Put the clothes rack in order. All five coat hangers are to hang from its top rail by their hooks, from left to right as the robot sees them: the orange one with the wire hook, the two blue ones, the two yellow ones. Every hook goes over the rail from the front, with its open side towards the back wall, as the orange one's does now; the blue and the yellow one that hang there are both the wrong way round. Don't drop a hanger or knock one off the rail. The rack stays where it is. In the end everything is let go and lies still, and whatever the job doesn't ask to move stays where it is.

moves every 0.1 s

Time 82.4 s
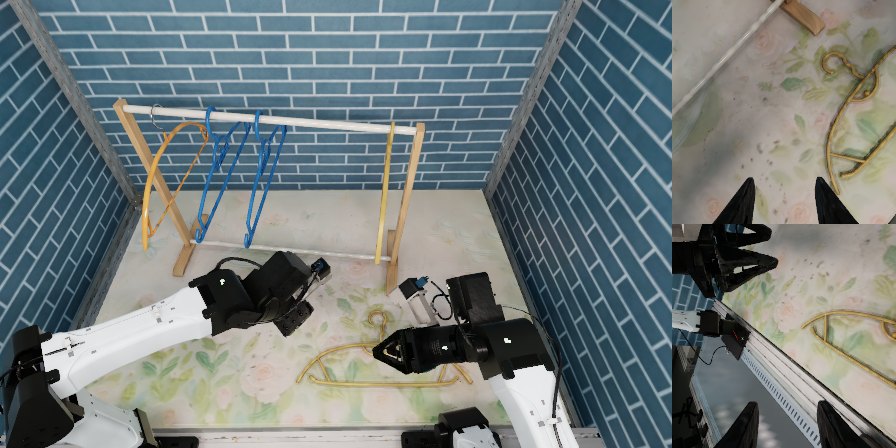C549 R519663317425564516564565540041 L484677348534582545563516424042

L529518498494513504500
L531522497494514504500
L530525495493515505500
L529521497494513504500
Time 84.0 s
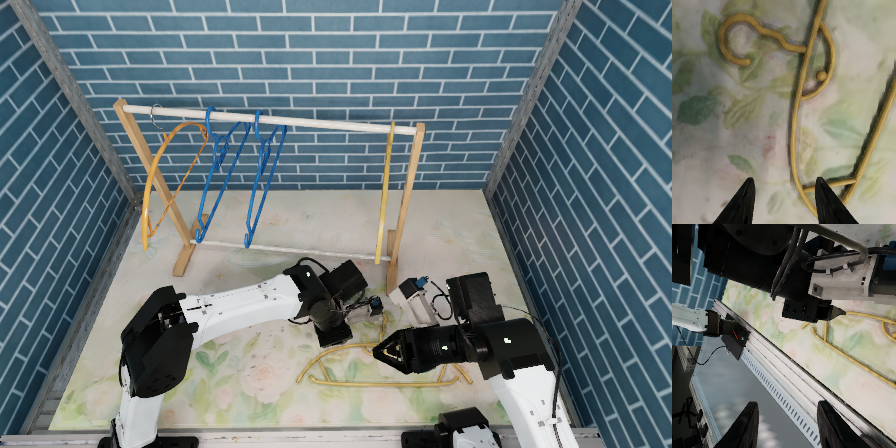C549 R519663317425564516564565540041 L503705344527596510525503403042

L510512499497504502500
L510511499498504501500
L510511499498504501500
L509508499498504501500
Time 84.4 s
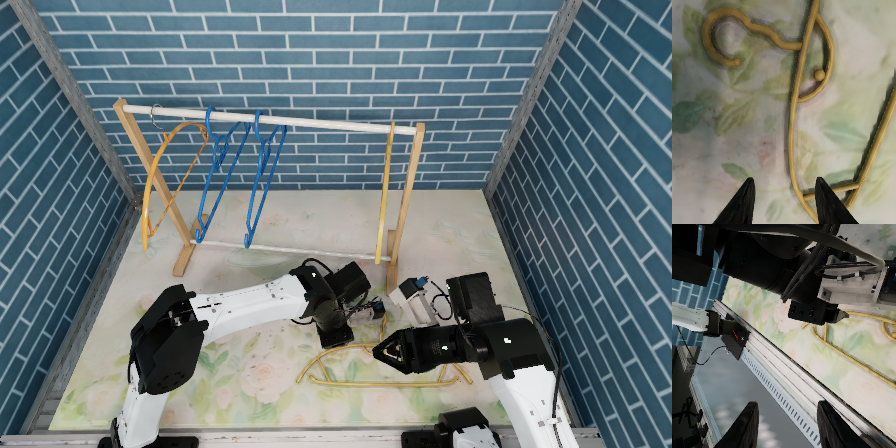C549 R519663317425564516564565540041 L504708344525597507522501402042

L509506499498503500500
L508504499
L507503499
L507503500
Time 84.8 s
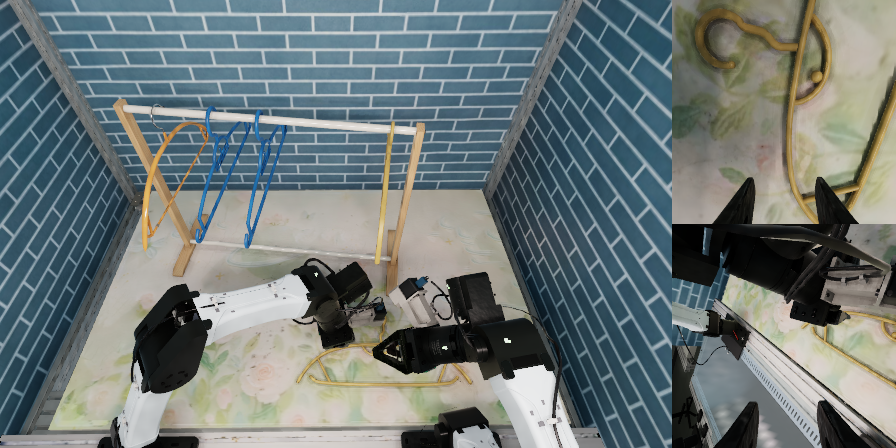C549 R519663317425564516564565540041 L505708344525597506520501402042

L507503500
L505503500
L503502499
hold
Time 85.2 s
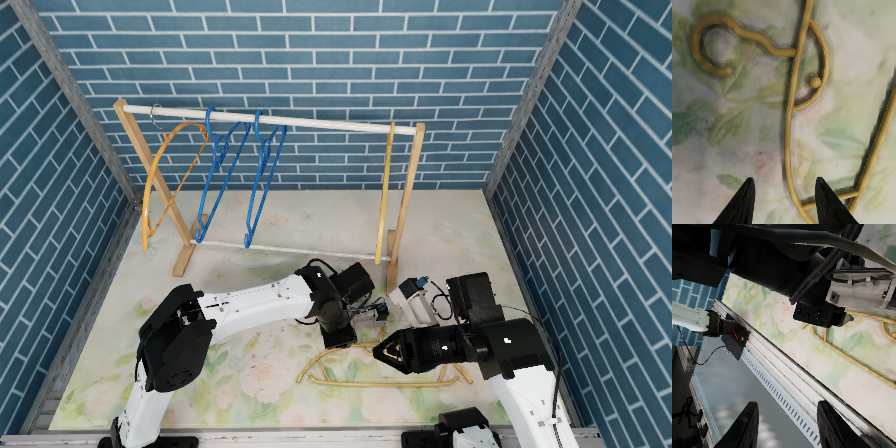C549 R519663317425564516564565540041 L506709344525597505519500402042

hold
hold
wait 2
L500507500
L500513500
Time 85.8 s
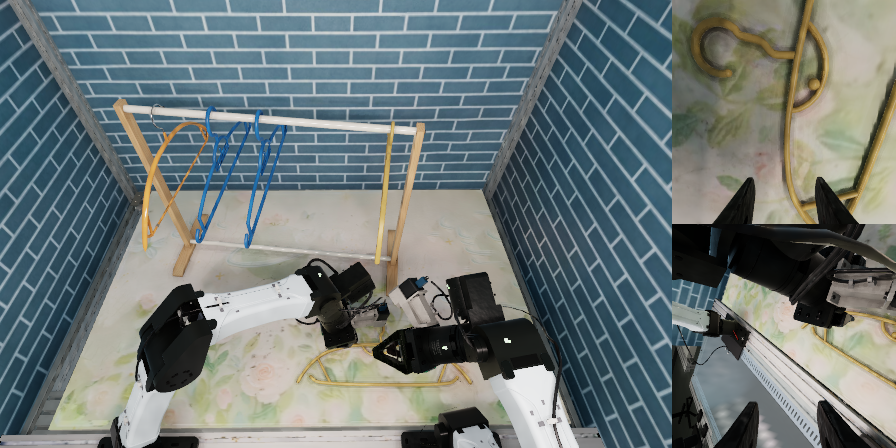C549 R519663317425564516564565540041 L506709344525597505519500402042

L501522499
L501529499
L500532498
L500530499501500500500
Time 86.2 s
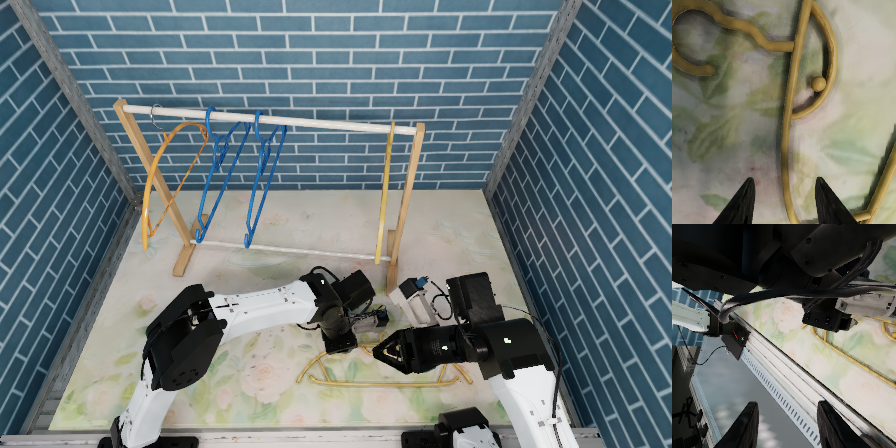C549 R519663317425564516564565540041 L506717343524597504519499402042

L501523501
L502519502
L501513502502500499485
L500509501501500499485
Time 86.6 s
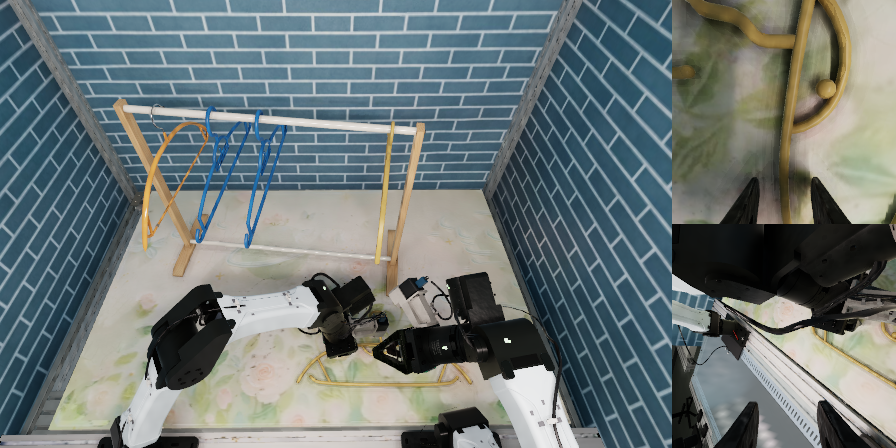C549 R519663317425564516564565540041 L507721343525597504518500402032

L499507501501500500491
L498506500
L497506500
L497506500
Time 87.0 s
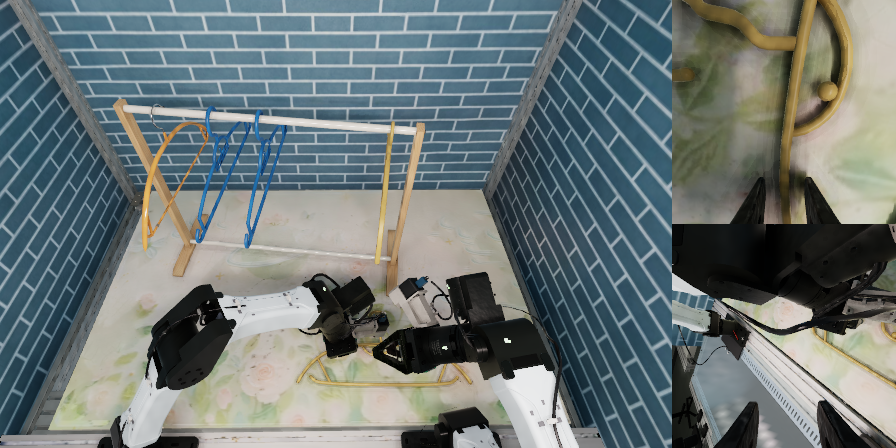C549 R519663317425564516564565540041 L507721343525597505518500402028

L497505500500500500473
L498504500500500500473
L496504499500500501489
L495505498499500502495
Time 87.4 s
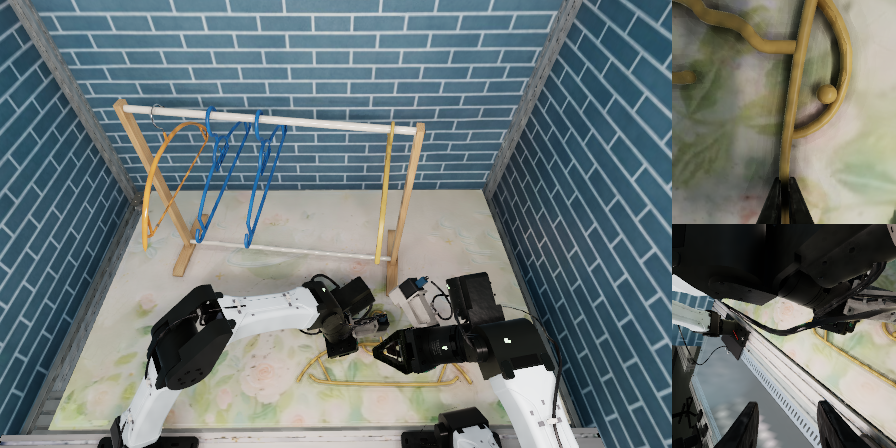C549 R519663317425564516564565540041 L508721344526596505518501402006

L495504498499500502495
L496504498499500502495
L495499498
L495494498
L494483499501500500495
L493473499502501499495
L486464502507505495495
L482455506512507491495
L478449512516510487495
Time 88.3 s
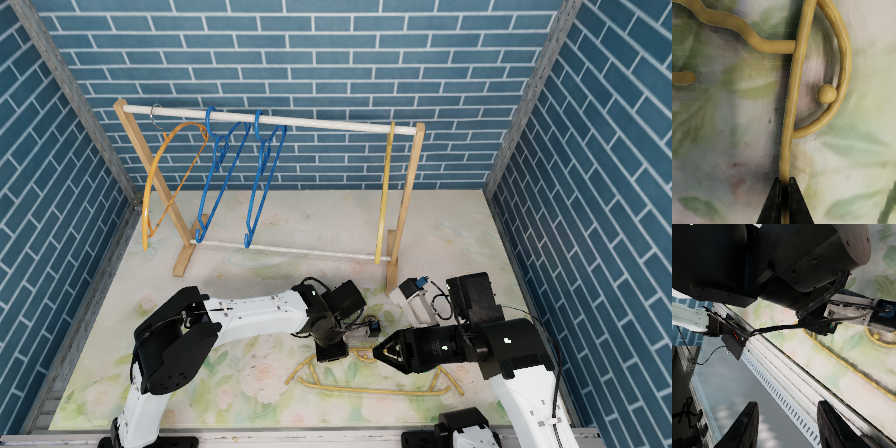C549 R519663317425564516564565540041 L501719340526596506512502401006

L482445522520511482495
L481448529522511480495
L480452529522512479495
L482454526522513479495
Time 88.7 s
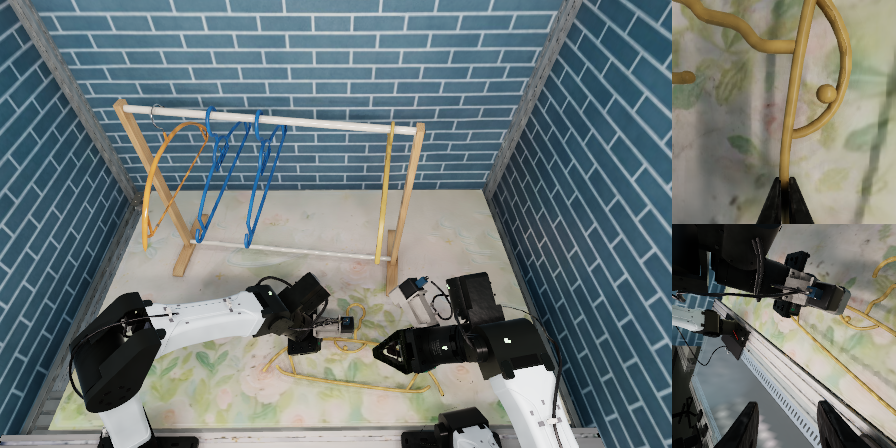C549 R519663317425564516564565540041 L491711344537592515505514401006

L484454524522515479495
L485453523523516478495
L485453522523517478495
L486453522523517478495
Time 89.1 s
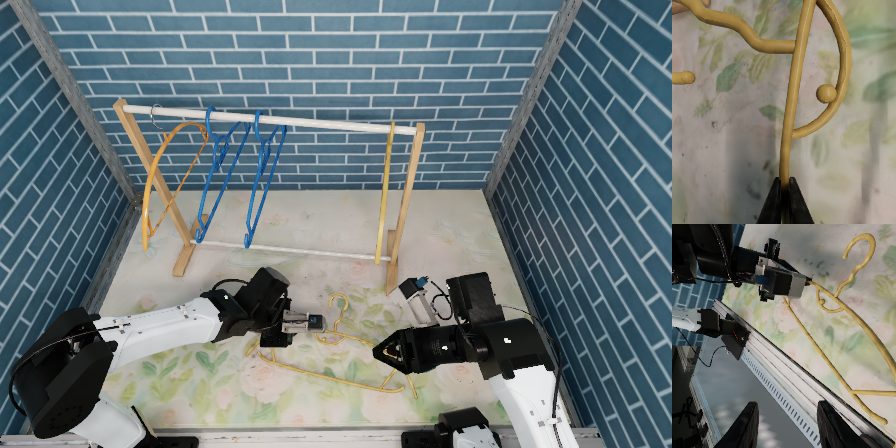C549 R519663317425564516564565540041 L479705349553581524495531405006

L488452521523517478495
L498457517519514482495
L501457515518513483495
L504457514516512484495
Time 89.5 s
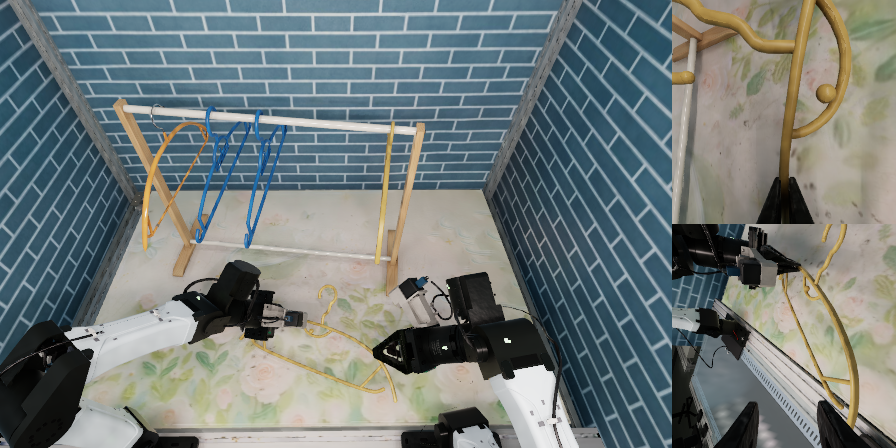C549 R519663317425564516564565540041 L474700352565571527489544411006

L499459514515510484495
L500460513514509485495
L502462510512508487495
L505463509511507488495
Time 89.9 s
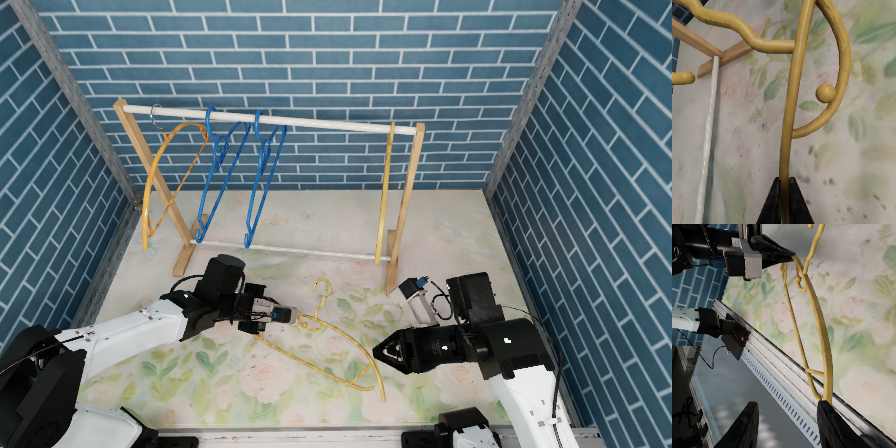C549 R519663317425564516564565540041 L472696355572564527488551415006

L504464509510505489495
L503464509510505489495
L502464509510504489495
L502465509509504489495
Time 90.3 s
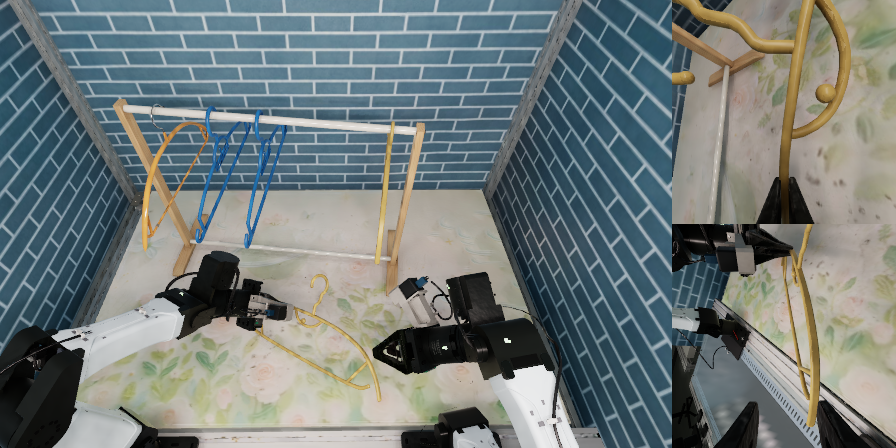C549 R519663317425564516564565540041 L472693357576559527488554417006

L503467508508503490495
L504470506507502492495
L504472505507502493495
L504473505507502494495
